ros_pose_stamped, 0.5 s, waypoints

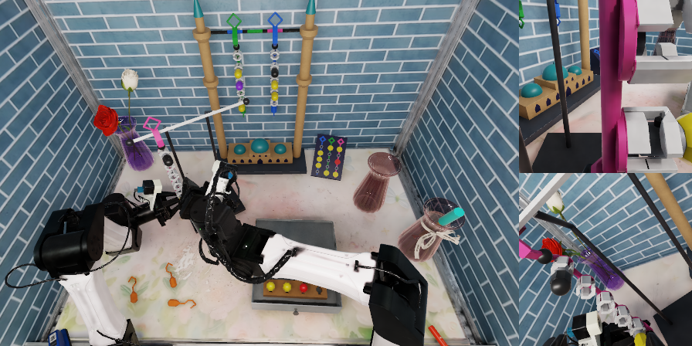R 317 128 333, 89 43 -12, 27 -72 -64, 50. L 416 229 143, 48 -88 -1, -88 -48 2, 19. Camera -89 -39 847, 65 3 -76, 1 -100 -3
right_pose: {position: {x: 0.3171, y: 0.1283, z: 0.3329}, orientation: {x: -0.742, y: 0.093, z: -0.557, w: 0.362}}
right_gripper: {position: 0.0499}
left_pose: {position: {x: 0.4160, y: 0.2289, z: 0.1426}, orientation: {x: 0.614, y: -0.357, z: 0.602, w: 0.365}}
left_gripper: {position: 0.0195}

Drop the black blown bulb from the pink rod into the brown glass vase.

right_pose: {position: {x: 0.3318, y: 0.1711, z: 0.3527}, orientation: {x: -0.708, y: 0.092, z: -0.564, w: 0.415}}
right_gripper: {position: 0.0505}
left_pose: {position: {x: 0.4159, y: 0.2288, z: 0.1426}, orientation: {x: 0.614, y: -0.357, z: 0.602, w: 0.365}}
left_gripper: {position: 0.0101}
